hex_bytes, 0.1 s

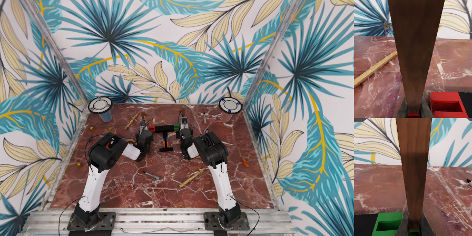R 58 865 639, -5 22 97, 100 -3 6, 14. L -190 873 610, -17 30 94, 99 5 16, 14. Camera 911, 2 78 63, 100 -2 0

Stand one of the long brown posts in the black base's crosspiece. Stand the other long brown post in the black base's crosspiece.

8057FF803800800800FFF800800800800800800FFF
